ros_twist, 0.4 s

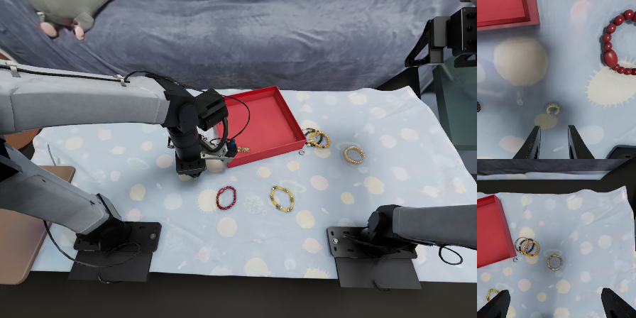R 272 -346 311, 48 1 -88, 2 -100 -1, 92. L 169 135 50, -4 4 -100, -98 -21 3, 29. Camera -80 9 548, 50 1 -87, 2 -100 0

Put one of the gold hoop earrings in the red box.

right_twist: {linear: {x: 0.000, y: 0.000, z: 0.000}, angular: {x: 0.00, y: 0.00, z: 0.00}}
right_gripper: {position: 0.092}
left_twist: {linear: {x: -0.003, y: 0.002, z: -0.032}, angular: {x: 0.00, y: -0.01, z: 0.04}}
left_gripper: {position: 0.030}
